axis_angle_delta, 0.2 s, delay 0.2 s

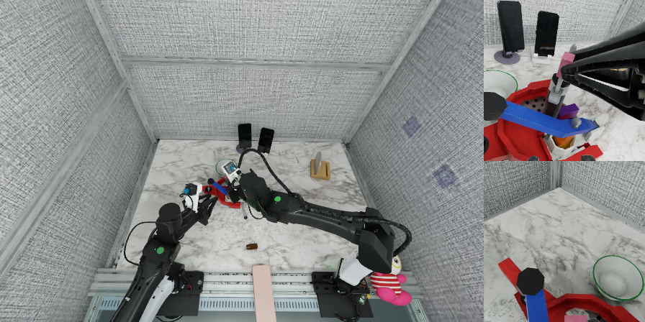R 308 120 244, 70 61 -38, 68 -73 9, 11. L 240 176 227, 78 -59 -22, -54 -80 25, 26. Camera -100 82 882, 62 -2 -79, 0 -100 2

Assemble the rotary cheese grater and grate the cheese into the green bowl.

right position: 0.1 0.0 -0.8; rotation: -0.55 -0.13 0.82 0.4; gripper: 0.0
left position: 0.0 0.0 0.0; gripper: 2.6
